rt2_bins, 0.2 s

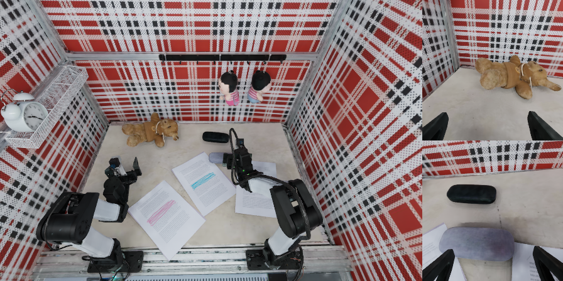R 436 -187 110, 86 9 -50, 5 -100 -9, 91. L 376 325 147, 99 16 -4, 16 -99 4, 91. Camera -112 -52 899, 63 -2 -78, -2 -100 1

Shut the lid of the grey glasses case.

0 113 99 133 123 101 124 0 128 128 128 128 128 128 0
